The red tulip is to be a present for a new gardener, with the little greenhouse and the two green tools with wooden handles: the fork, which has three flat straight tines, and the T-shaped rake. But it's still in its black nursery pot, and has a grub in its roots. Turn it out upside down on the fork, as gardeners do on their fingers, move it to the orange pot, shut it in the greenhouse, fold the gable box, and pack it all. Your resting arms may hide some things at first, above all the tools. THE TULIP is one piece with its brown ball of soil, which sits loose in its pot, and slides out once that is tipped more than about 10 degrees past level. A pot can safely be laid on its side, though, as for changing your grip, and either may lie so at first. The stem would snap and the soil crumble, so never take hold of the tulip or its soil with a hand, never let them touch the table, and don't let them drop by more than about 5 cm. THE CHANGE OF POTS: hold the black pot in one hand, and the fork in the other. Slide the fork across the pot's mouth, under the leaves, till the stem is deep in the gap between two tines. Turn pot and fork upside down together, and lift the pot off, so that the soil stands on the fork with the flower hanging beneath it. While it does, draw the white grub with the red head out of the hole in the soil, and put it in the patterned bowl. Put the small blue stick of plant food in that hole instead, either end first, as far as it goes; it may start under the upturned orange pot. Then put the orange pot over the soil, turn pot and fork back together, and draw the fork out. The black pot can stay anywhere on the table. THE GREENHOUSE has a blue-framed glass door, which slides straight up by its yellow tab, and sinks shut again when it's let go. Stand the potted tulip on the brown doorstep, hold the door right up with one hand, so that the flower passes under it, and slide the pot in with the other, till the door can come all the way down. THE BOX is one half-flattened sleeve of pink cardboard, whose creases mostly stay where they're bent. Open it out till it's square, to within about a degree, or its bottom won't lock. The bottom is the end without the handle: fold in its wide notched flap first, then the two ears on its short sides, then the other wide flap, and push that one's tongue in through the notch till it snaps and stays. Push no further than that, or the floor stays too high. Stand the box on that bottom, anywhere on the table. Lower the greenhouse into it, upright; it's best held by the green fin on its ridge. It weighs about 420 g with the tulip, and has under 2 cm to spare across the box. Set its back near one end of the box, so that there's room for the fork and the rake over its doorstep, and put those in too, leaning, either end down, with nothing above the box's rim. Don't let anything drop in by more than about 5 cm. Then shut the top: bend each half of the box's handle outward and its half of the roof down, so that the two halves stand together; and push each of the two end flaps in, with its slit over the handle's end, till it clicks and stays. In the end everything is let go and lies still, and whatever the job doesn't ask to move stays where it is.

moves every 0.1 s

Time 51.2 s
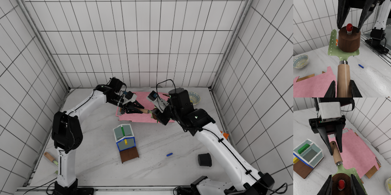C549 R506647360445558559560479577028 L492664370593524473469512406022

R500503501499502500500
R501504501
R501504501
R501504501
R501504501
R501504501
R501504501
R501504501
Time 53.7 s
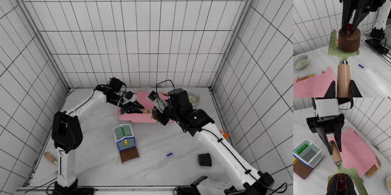C549 R506648360446559560562479576011 L492664370593524473469512406022

R500500500500499500507
hold
hold
hold
hold
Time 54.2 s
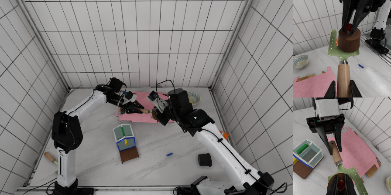C549 R506648360446559560562480576011 L492664370593524473469512406022

hold
hold
hold
hold
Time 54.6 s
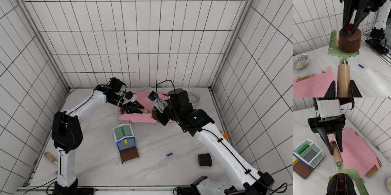C549 R506648360445559560561480576011 L492664370593524473469512406022

hold
R500497501499501499500
R500495501
R499490501
R499485501
R499479499
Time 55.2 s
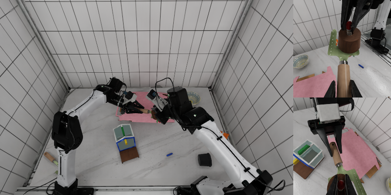C549 R505646361445559559561480577011 L492664370593524473469512406022

R498476498
R502474502499504499500
R507473507498507498500
R512478520495511498500
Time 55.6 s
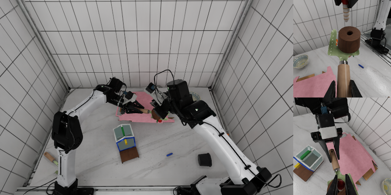C549 R504636363445558560561479576011 L492664370593524473469512406022

R516483531493514498500
R517492530492514498500
R520499532491515498500
R521501532491515499500
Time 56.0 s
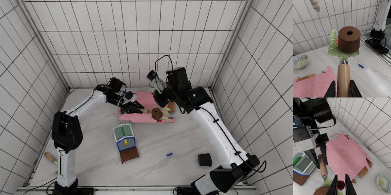C549 R507632374452562563569482570011 L492664370593524473469512406022

R522498538492517500500
R518499527494513500500
R519503526494513499500
R522505527493514499500
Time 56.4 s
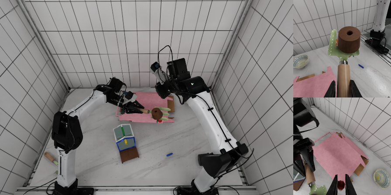C549 R511632384459565564576486563011 L492664370593524473469512406022

R526503536494516500500
R522505527494513500500
R523510524493513499500
R525510524493514500500
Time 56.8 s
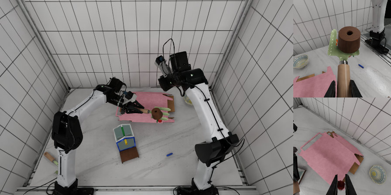C549 R517633395466567566583488555011 L492664370593524473469512406022

R529509531494516500500
R525511523494513500500
R525517522493513500500
R525519522493513500500
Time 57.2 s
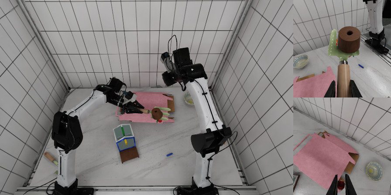C549 R524636404472569567588491546011 L492664370593524473469512406022

R527518526494513500500
R529525528494514500500
R529531526494513500500
R528532525494513500500
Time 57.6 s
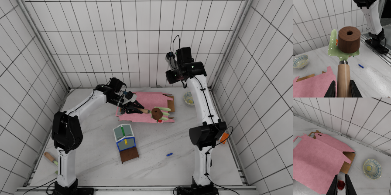C549 R531643412478572565592494538011 L492664370593524473469512406022

R522525521496511500500
R522527524497511500500
R524527524498511500500
R528530526498512500500
